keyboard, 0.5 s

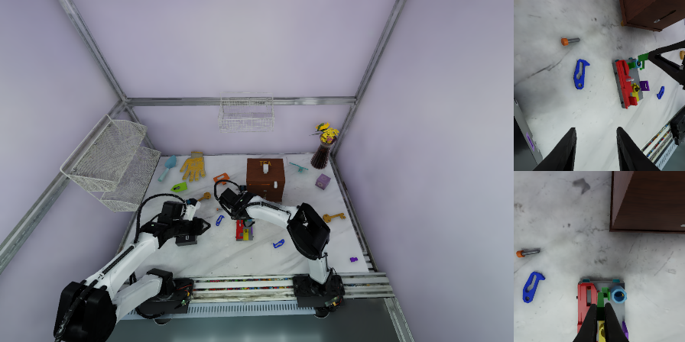R -60 818 406, -3 91 41, 100 2 4, 6. L -228 799 330, 55 75 36, 84 -51 -19, 39. Camera 904, 0 78 63, 100 0 0

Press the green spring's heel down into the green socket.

R> f3 x6
